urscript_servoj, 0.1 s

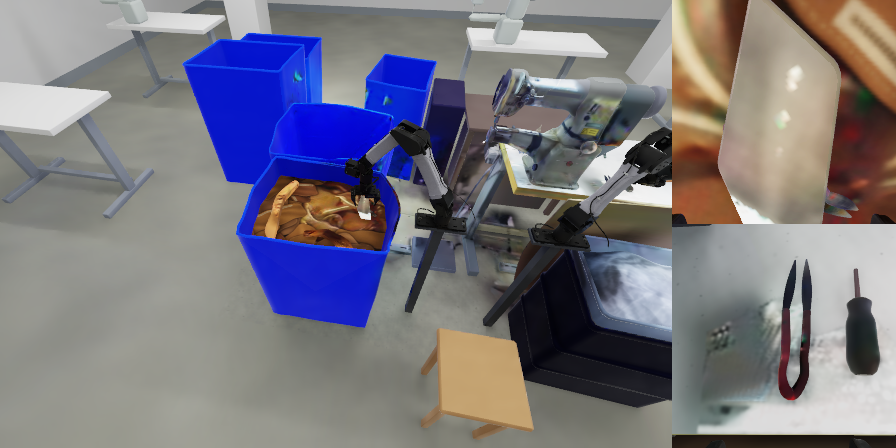R joints -59 111 84 -41 -33 -53, 306 -560 103, 63 2 -78, 0 -100 -2, 59. L joints 67 126 73 -38 1 55, 141 563 -73, -1 -3 -100, 20 -98 2, 89. Camera -918 494 951, 65 13 -74, 19 -98 -1
servoj([-1.0368, 1.9355, 1.4632, -0.7174, -0.5752, -0.9231]) # right
rq_move(93) # right
servoj([1.1620, 2.1929, 1.2695, -0.6627, 0.0137, 0.9550]) # left
rq_move(9) # left

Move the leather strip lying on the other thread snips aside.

rq_move(90) # right
servoj([1.1444, 2.2256, 1.2627, -0.5937, 0.0128, 0.9364]) # left
rq_move(6) # left
